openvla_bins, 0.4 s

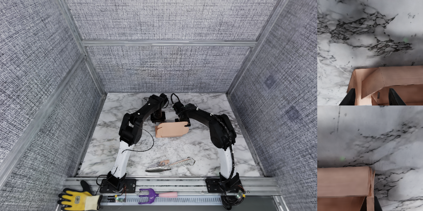R 166 165 977, 0 57 82, 100 -5 4, 5. L 0 125 965, 6 63 77, 100 -9 0, 41. Camera 881, 0 -64 -77

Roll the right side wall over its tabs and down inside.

128 128 128 128 128 128 8 131 139 122 127 129 127 22
